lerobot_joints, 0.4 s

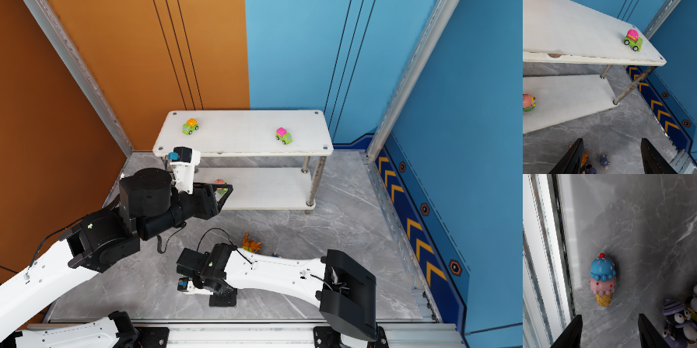R joints 72 106 82 -61 0 -18, 110 43 79, 3 9 -100, 100 1 3, 53. L joints -48 68 76 -30 -7 -33, 271 36 356, 70 -60 -38, -42 -78 46, 54. Camera -54 -63 796, 64 0 -77, 0 -100 -1
{"right_j1.pos": 72.2, "right_j2.pos": 105.7, "right_j3.pos": 82.4, "right_j4.pos": -60.5, "right_j5.pos": -0.2, "right_j6.pos": -18.5, "right_grip.pos": 55, "left_j1.pos": -47.8, "left_j2.pos": 68.3, "left_j3.pos": 75.6, "left_j4.pos": -29.6, "left_j5.pos": -6.8, "left_j6.pos": -32.5, "left_grip.pos": 56}

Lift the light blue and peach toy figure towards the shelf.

{"right_j1.pos": 72.6, "right_j2.pos": 106.5, "right_j3.pos": 83.4, "right_j4.pos": -63.6, "right_j5.pos": -0.7, "right_j6.pos": -18.6, "right_grip.pos": 54, "left_j1.pos": -48.0, "left_j2.pos": 68.4, "left_j3.pos": 75.9, "left_j4.pos": -27.8, "left_j5.pos": -7.3, "left_j6.pos": -32.7, "left_grip.pos": 57}
